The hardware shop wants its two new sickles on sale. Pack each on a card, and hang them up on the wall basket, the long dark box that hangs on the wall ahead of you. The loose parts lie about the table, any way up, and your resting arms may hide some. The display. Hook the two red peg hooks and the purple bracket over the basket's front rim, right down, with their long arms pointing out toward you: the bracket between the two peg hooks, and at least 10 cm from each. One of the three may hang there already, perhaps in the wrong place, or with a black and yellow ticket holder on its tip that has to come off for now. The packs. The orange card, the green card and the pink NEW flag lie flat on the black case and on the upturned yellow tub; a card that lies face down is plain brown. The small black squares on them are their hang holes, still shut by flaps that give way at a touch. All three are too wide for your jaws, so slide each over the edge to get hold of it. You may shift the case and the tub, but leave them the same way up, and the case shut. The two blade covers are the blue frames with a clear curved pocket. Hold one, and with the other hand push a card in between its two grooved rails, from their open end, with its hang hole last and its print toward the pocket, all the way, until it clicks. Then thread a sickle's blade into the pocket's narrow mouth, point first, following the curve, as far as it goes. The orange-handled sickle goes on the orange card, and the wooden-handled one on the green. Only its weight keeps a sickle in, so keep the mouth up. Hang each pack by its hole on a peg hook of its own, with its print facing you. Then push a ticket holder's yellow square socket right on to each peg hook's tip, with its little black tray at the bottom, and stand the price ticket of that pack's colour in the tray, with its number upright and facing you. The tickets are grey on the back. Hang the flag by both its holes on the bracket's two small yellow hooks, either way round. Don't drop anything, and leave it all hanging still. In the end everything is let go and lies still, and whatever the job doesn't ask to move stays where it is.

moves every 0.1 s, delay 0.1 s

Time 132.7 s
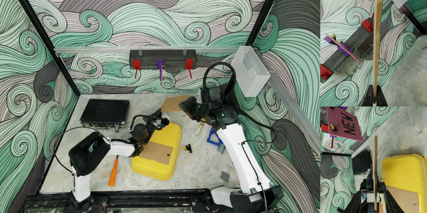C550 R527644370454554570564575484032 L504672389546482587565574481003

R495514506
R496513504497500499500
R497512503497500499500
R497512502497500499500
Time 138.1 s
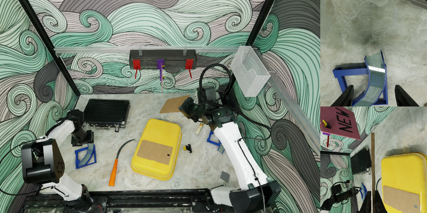C550 R525648371453556568564575483003 L396716361493599510597505522059

L510497488494503496500
L508497492495503497500
L507497493496503497500
L505497495497502498500
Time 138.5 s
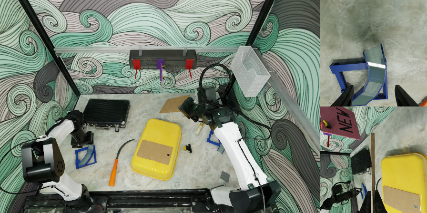C550 R525648371453556569564575483003 L398716359496600505598503521059

L503499496
L501500497
hold
hold
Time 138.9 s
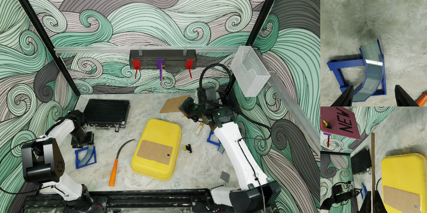C550 R525648371453556569564575483003 L398716357497600503598502519059

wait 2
L501509500500501499500
L502515499
L502518497499502499500
L502521496
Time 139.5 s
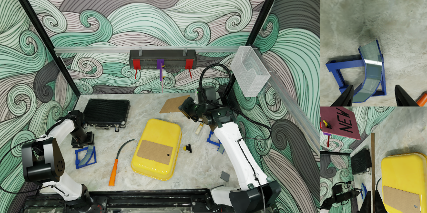C550 R525648371453556569564575483003 L399717358498600503598502519059

L502520496
L501519497
L501517497
L501516497
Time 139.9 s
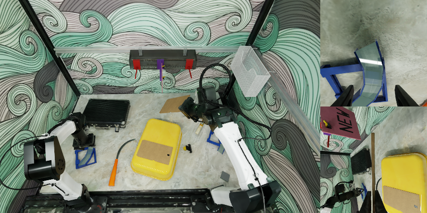C550 R525648371453556569564575483003 L399721357498600503598502518059

L501516497
L501516497
L501515496
L501512496
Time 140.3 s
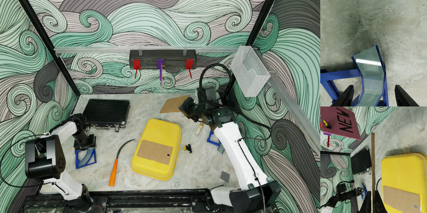C550 R525648371453556569564575483003 L399724358498600503598502518059

L501509495
L501508495
L501508494
L501508494
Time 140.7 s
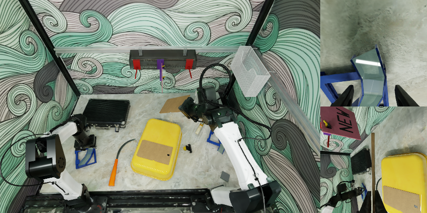C550 R525648371453556569564575483003 L399724358498600504598502518059

L501508494
L501506495
L501504497
L500501499
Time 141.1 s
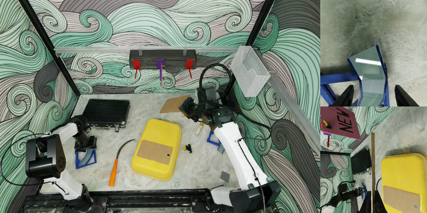C550 R525648371453556569564575483003 L399726356498600502598501517059

hold
hold
hold
R490506503507491495498 L500500500500500500460
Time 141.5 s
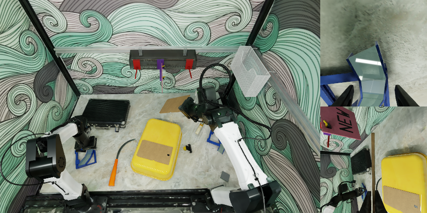C550 R525648371453556569564575483003 L399726356498600502598501517059

R480512507514481491498 L500500500500500500460
R472518508520474488498 L500500500500500500460
R467521507524470486498 L500500500500500500466
R465518506528468486498 L500500500500500500466
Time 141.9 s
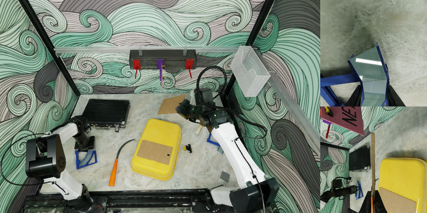C550 R520653373446553566572569504003 L399726356498600502598501517035

R465514505531468487498 L500500500500500500466
R466513502533468487498 L500485500
R466512499534468487498 L500470500
R468512494536469488498 L503459501501507500490
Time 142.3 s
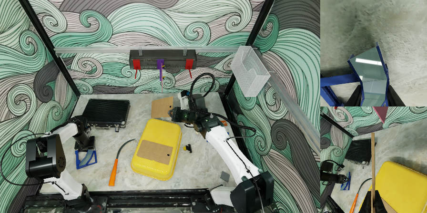C550 R511660374434545560574553542003 L399726356499600501598501517035

R469511491537470489498 L505450502503515501490
R471512488537471489498 L509453500504526502490
R473507485539472490498 L512460495503533502490
R474504485541472491498 L512467494502538503490
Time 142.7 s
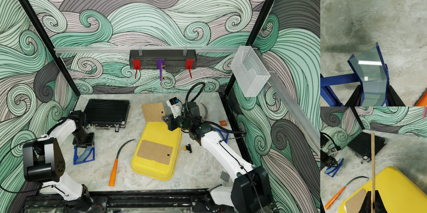C550 R503667372423537552562528573003 L402714356499600504600501498035

R476505484541473492498 L511469494503540503490
R477503485541473492498 L509467497504541504490
R477505486541474493498 L509465499505541504490
R477508488541474492498 L509465499506541504490
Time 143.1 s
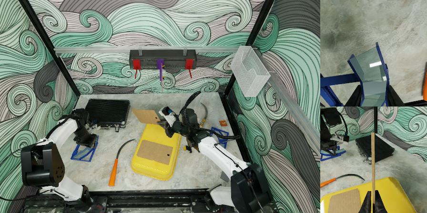C550 R497669369414526543543493590003 L407709353500600504592502460035

R478514489540474492498 L509466499506542504490
R481515487540475492498 L508466497505542504490
R483514485541476493498 L508466498505542504490
R486514482541477494498 L508466498506542504490
